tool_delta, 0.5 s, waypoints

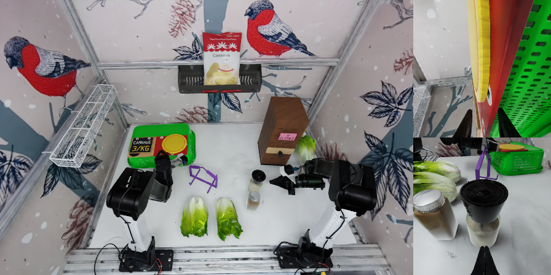R 294 797 420, -93 34 15, 16 0 99, 0. L -233 779 566, -28 19 94, 5 98 -18, 28. Camera 884, -1 75 66, 100 1 0

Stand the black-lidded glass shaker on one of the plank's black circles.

R499500500500499499580 L501500499500499500472
